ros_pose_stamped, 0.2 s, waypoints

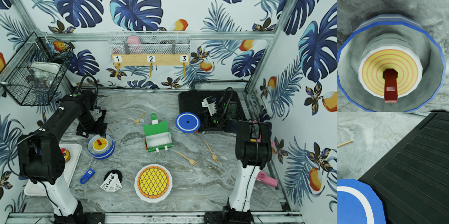R 503 -225 86, 55 74 -38, 69 -67 -29, 0. L 350 284 126, 0 -1 -100, -4 -100 1, 81. Camera -127 -58 898, 63 0 -78, -1 -100 0
right_pose: {position: {x: 0.5032, y: -0.2255, z: 0.0857}, orientation: {x: -0.793, y: -0.249, z: -0.451, w: 0.325}}
right_gripper: {position: 0.0000}
left_pose: {position: {x: 0.3496, y: 0.2842, z: 0.1257}, orientation: {x: 1.000, y: -0.020, z: 0.001, w: 0.003}}
left_gripper: {position: 0.0815}

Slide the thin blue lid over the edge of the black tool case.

right_pose: {position: {x: 0.5024, y: -0.2209, z: 0.1370}, orientation: {x: -0.756, y: -0.162, z: -0.535, w: 0.341}}
right_gripper: {position: 0.0300}
left_pose: {position: {x: 0.3495, y: 0.2843, z: 0.1257}, orientation: {x: 1.000, y: -0.020, z: 0.000, w: 0.003}}
left_gripper: {position: 0.0819}
